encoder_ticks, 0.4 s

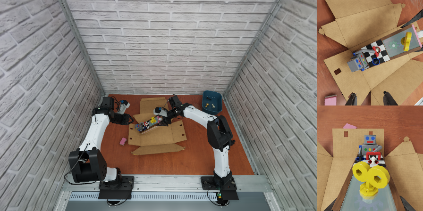R joints 32 120 94 -32 -44 -50, 362 63 136, -6 80 -60, 100 8 1, 68. L joints 5 81 71 -57 31 15, 320 240 202, 36 -49 -79, -34 -86 38, 30. Camera -124 64 901, 63 -1 -78, 0 -100 1
2414,3408,3116,1679,1542,1480,68,2108,2970,2854,1394,2405,2213,30

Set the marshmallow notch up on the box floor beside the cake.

2369,3402,3050,1714,1496,1434,64,2156,2895,2845,1343,2168,2249,30
